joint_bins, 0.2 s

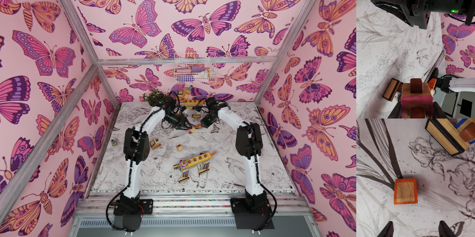R joints 19 131 112 -51 -6 -25, 496 -120 65, 28 21 -94, 69 -72 5, 49. L joints -22 127 115 -66 56 -8, 383 2 177, -19 -82 -54, -24 -49 84, 31. Camera -121 59 908, 62 1 -79, -1 -100 -2

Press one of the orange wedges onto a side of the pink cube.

128 128 128 128 129 128 138 128 128 128 128 128 128 0
